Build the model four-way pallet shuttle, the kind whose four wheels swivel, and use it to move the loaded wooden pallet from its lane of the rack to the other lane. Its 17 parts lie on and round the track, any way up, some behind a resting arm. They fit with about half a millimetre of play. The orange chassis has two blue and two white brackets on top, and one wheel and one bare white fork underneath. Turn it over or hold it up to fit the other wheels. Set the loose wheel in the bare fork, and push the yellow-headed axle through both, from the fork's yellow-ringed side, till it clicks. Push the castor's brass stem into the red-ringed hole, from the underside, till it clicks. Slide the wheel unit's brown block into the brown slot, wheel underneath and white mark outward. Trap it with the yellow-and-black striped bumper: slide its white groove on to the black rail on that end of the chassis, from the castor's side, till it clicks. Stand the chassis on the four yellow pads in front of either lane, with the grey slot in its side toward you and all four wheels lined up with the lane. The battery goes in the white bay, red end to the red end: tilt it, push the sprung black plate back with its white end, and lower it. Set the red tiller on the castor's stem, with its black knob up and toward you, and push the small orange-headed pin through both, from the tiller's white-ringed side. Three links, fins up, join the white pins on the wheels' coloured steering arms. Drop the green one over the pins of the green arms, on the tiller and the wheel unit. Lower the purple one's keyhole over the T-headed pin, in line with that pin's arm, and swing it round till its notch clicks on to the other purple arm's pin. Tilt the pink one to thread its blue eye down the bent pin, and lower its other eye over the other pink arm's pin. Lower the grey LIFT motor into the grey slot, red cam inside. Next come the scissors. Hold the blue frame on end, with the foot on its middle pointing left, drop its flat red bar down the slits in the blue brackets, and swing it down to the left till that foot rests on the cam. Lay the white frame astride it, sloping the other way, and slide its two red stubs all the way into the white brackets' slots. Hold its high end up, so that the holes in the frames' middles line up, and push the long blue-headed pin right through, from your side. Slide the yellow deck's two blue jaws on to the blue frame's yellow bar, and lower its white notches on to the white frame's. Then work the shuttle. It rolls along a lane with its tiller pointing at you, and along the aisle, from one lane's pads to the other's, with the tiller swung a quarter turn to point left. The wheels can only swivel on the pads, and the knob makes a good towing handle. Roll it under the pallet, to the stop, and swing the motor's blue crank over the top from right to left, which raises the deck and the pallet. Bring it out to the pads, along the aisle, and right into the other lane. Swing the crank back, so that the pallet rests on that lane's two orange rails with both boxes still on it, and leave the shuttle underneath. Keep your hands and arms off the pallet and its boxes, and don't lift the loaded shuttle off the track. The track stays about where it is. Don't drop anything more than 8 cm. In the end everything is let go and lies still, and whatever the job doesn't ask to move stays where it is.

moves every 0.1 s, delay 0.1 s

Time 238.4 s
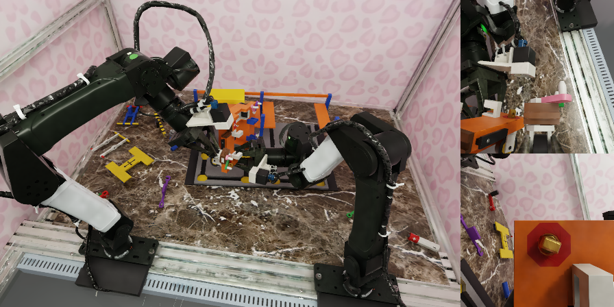C547 R499645381400499498501404528031 L494618360563575479466502406016

R497510496513492501490
R502501502516494502490
R505496507518495503490
R507497509517496503490
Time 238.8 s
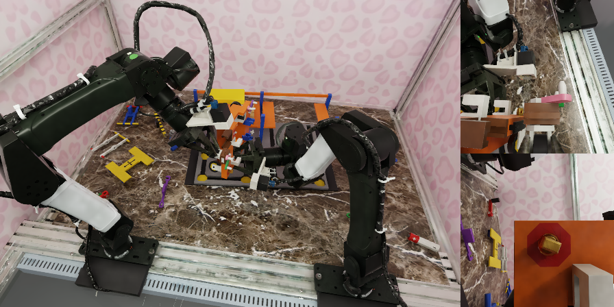C547 R498644380401496487503400507031 L494618360563575479466502406016

R506505507508498500490
R502511503
R499514501494499497490
R498514502491500497490
